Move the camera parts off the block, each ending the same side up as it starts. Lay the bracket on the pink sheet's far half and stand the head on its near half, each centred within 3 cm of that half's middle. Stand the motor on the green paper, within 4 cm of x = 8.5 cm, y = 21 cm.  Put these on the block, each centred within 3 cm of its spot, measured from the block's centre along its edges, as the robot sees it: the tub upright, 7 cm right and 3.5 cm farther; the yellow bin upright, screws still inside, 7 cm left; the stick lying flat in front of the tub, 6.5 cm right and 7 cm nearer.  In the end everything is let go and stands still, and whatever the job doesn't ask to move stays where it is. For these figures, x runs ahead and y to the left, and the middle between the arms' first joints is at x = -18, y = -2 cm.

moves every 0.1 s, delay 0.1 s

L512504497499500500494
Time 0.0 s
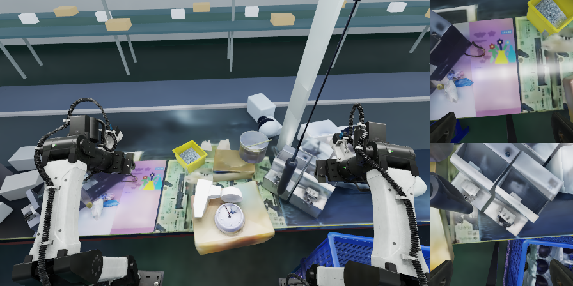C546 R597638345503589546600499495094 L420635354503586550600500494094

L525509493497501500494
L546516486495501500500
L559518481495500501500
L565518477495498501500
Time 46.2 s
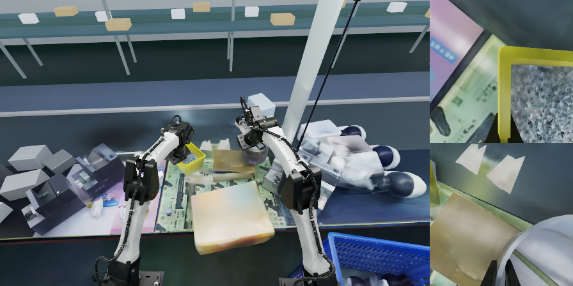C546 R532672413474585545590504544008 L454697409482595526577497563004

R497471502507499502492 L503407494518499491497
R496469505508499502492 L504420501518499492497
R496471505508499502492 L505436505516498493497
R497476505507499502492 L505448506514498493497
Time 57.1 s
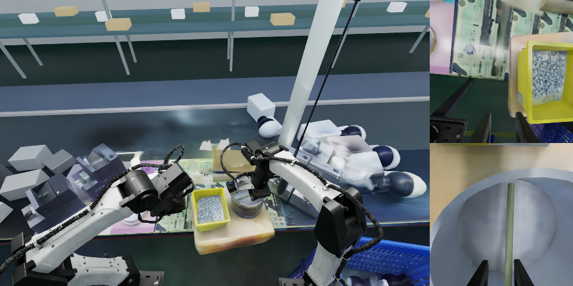C546 R536677347487599499485499599025 L469655327509592539598484515024

R500499506506501498500
R500499504505501498500
R501499504505501498500
R500499503504501499474
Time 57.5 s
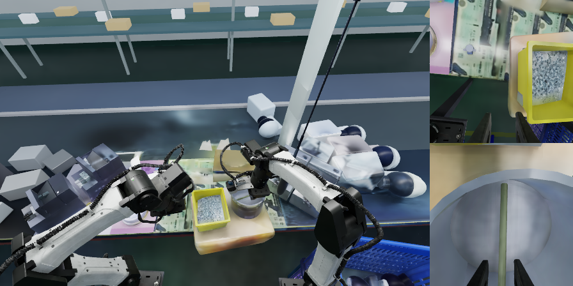C546 R536677349487599501485497599025 L469655327509592539598484515024

R501498502504501499474
R500496502503501500490
R500497501502500500495
R500499501500500500495
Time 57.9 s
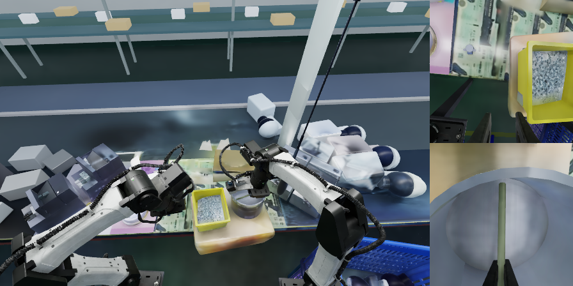C546 R536677349488599505486494599006 L469655327509592539598484515024

R500500500500500500495
R503486500498499508495
R506471501497499515495
R509453500496498524495
R511439500496496530495
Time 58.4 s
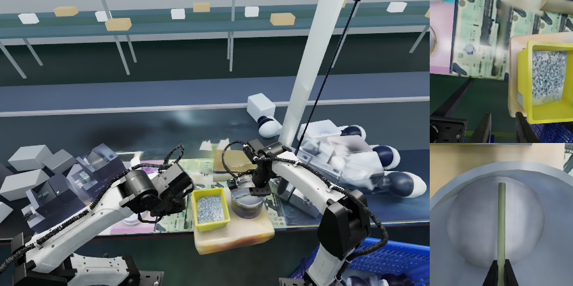C546 R537676350485599505487493599006 L469655327509592539598484515024

R503452494496494524495
R496472488495493516495
R491490485494493509495
R492495488495494506495
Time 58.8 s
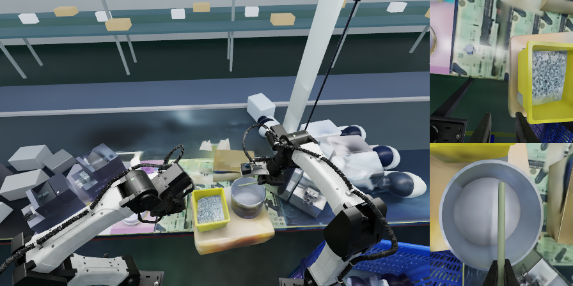C546 R542662353464593506491490599006 L469655327509592539598484515024

R494495491496495505495
R494495493497496504495
R496496495498497503495
R497497498
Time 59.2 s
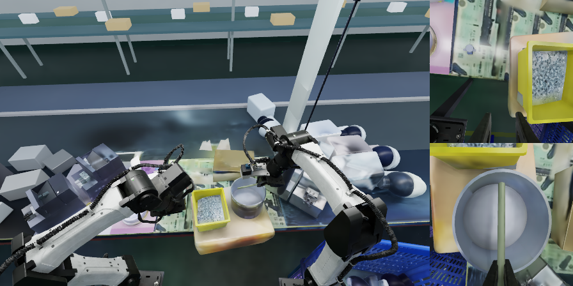C546 R540661350461592502488493599006 L469655327509592539598484515024

hold
hold
R500502502
R500502502
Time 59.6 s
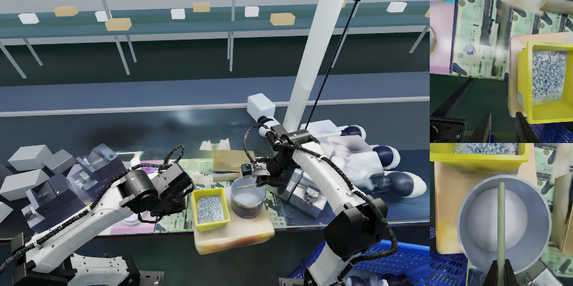C546 R540660350459591501486493599006 L469655327509592539598484515024

R500502502
R500503502
R500503501
R501503501
R501503501
R501502501
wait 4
R499501490502504502495
R497501479504507505495
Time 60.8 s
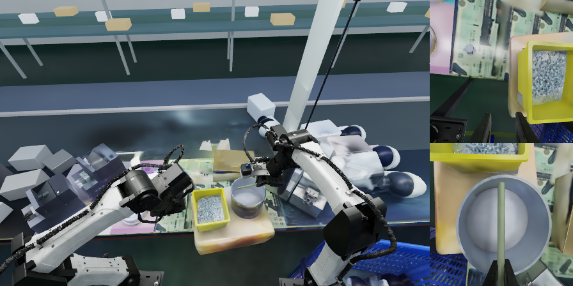C546 R539660350460591501486493599006 L469655327509592539598484515024

R494502458509514511495
R489494445517520517495
R486507448519520518495
R484522462517519518495
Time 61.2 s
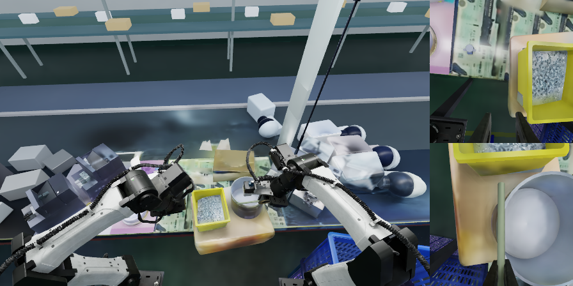C546 R540666332455589508497489599006 L469655327509592539598484515024

R486544489512516513495
R489557507508513508495
R491545519508509506495
R491531522510506506495
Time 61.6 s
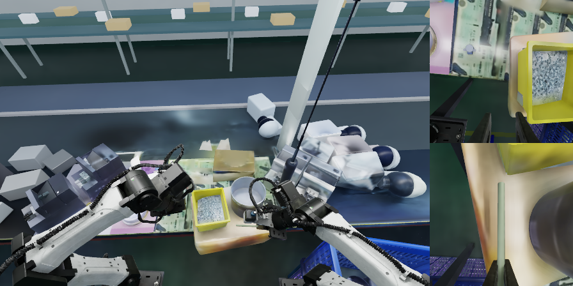C546 R538683320450585516508486599006 L469655327509592539598484515024

R491515522511504506495
R493510518510504505495
R495503515508503504495
R496500513507503503495
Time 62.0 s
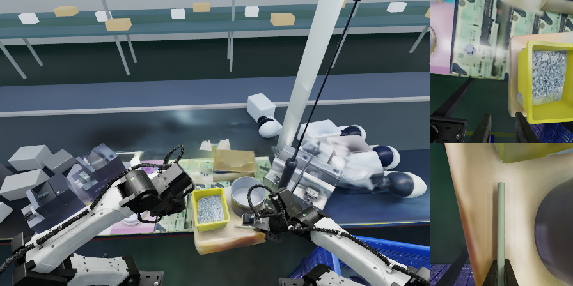C546 R537690322448583521511483598006 L469655327509592539598484515024

R497498511506503503495
R498498509505503502495
R499499507504503502495
R499499507504502501495
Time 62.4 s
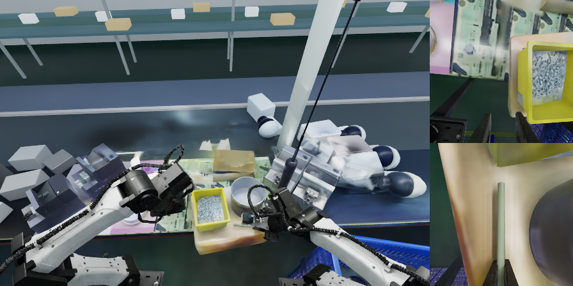C546 R536690324447582523512481597006 L469655327509592539598484515024

R499499506504502501495
R499498504503501501495
R499498502
R499498501
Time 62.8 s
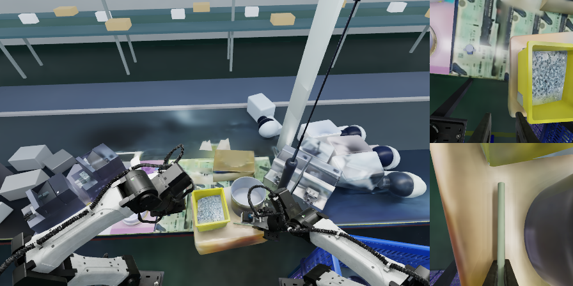C546 R536691325447581525514479597006 L469655327509592539598484515024

R499498500
hold
hold
hold
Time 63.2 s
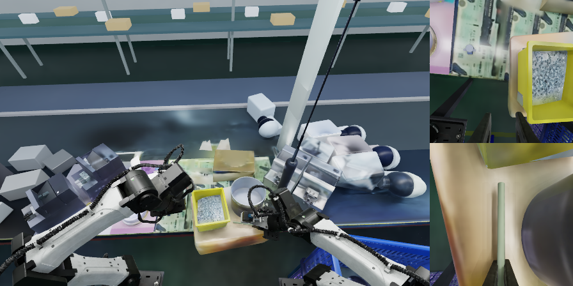C546 R536690326447580527514477596006 L469655327509592539598484515024

hold
R501500499500500500516
R501500499500500500516
R501500499500500500513
hold
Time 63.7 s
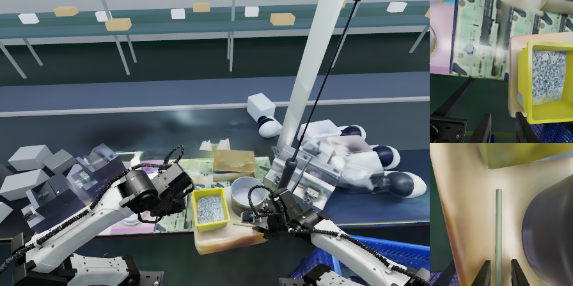C546 R536690325446580527514477596020 L469655327509592539598484515024

hold
hold
R501490499
R501479499
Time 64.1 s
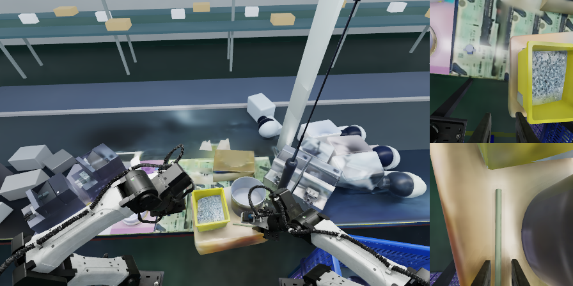C546 R536690325446580527514477596020 L469655327509592539598484515024

R509460491496507499500
R516441486494514499500
R526435476490522498500
R535441465485527496500
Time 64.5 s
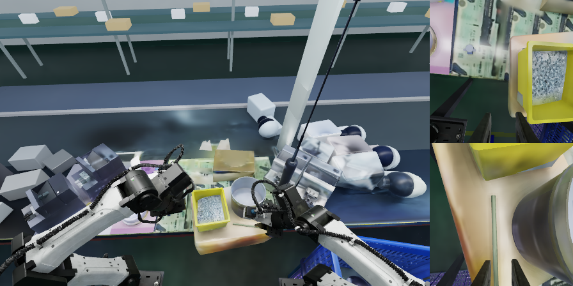C546 R538677324447579531521477595021 L469655327509592539598484515024

R536460464482526494500
R534474467482524493500
R525490477486517494500
R516497485490511495500
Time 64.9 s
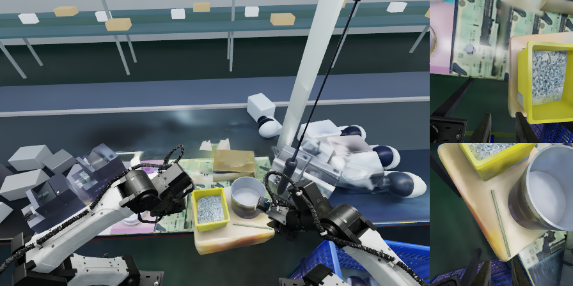C546 R545662316455583533541486590021 L469655327509592539598484515024

R510499491494506496500
R506496495497503498500
R504494498
R503493500
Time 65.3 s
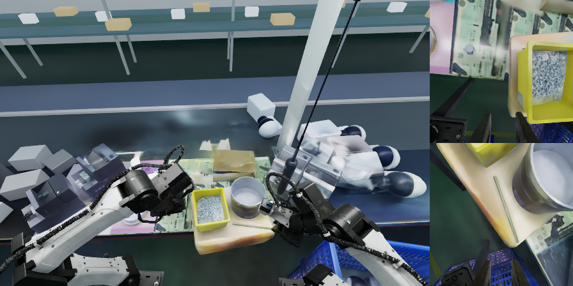C546 R548663313459586530546491588021 L469655327509592539598484515024

R502494501
R501497501
hold
hold
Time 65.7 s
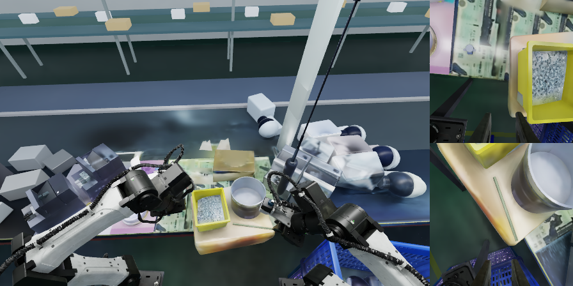C546 R549661313460586531547491588021 L469655327509592539598484515024

hold
hold
hold
hold
